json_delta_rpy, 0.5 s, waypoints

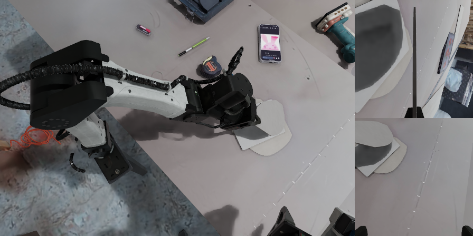R 294 -214 190, 66 32 -68, 44 -90 0, 93. L 397 19 113, 64 -51 -57, 46 -34 82, 3. Camera 112 -8 699, 18 26 -95, 82 -58 0

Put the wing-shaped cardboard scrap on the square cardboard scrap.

{"right": {"rotation": {"roll": 0.1, "pitch": 0.0, "yaw": 0.1}, "grip": 1.00}, "left": {"position": {"x": 0.8, "y": 6.2, "z": -18.9}, "rotation": {"roll": 0.1, "pitch": 0.5, "yaw": -0.4}, "grip": 0.00}}
